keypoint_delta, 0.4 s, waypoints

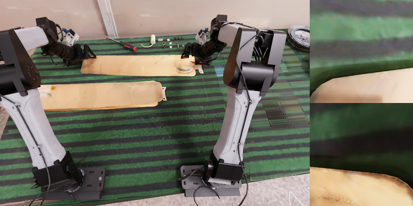R 187 553 535, -40 86 31, 91 42 0, 95. L -333 552 530, 38 83 42, 91 -41 -1, 95. Camera 587, 1 89 46, 100 -1 0

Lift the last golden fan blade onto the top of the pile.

R481498500504502498495498500 L501507498498503499498502494
